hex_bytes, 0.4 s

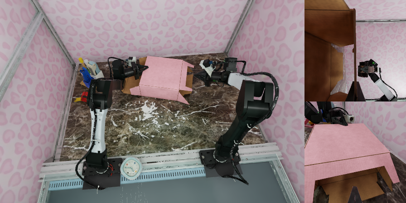R 235 722 614, -83 36 42, 43 -7 90, 0. L -55 745 703, 95 -1 32, -1 -100 0, 2. Camera 869, -2 85 52, 100 3 0

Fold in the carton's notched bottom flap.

80F73B9BD8307C38A1FFF8597F98248148177E9FFF
